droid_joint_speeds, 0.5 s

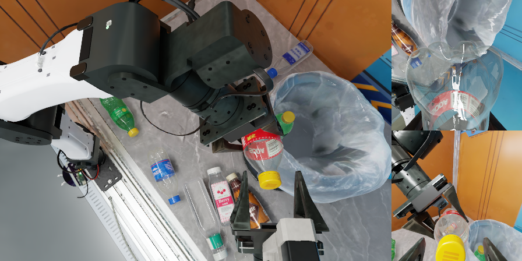R joints 43 57 51 12 -7 -3, 252 -38 393, 64 77 10, 76 -64 6, 69. L joints -39 96 121 -71 15 -105, 293 17 366, 37 -63 -68, 73 -26 63, 56. Camera 148 -1 747, 18 23 -96, 77 -63 0

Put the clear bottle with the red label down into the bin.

[0.00, -0.01, 0.00, -0.04, -0.01, 0.00, 0.43, -0.01, 0.00, 0.00, 0.00, 0.00, 0.00, 0.46]
